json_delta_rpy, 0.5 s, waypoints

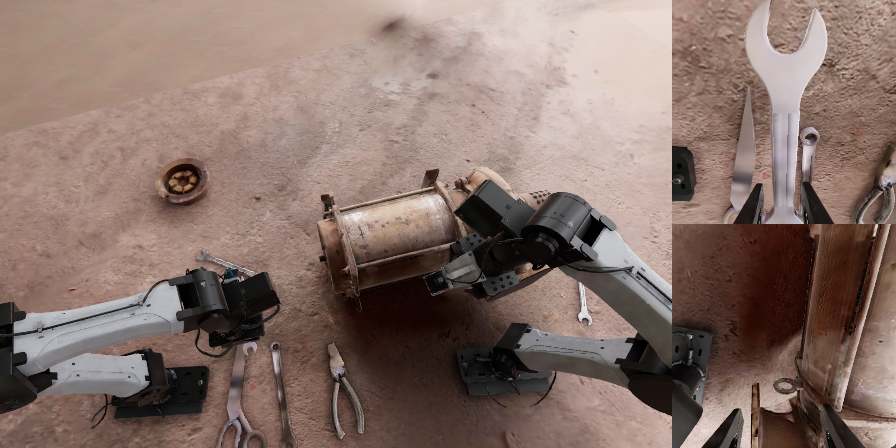R 130 -252 242, 14 16 -98, 93 31 18, 55. L 79 176 102, 1 -4 -100, 16 -99 5, 28. Camera -109 -7 864, 50 -2 -86, -6 -100 -1

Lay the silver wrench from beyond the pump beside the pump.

{"right": {"position": {"x": 43.8, "y": -193.4, "z": 6.0}, "rotation": {"roll": -6.4, "pitch": -3.4, "yaw": -33.2}, "grip": 0.60}, "left": {"position": {"x": -100.3, "y": -156.7, "z": -1.6}, "rotation": {"roll": -4.7, "pitch": 0.0, "yaw": 2.2}, "grip": 0.00}}
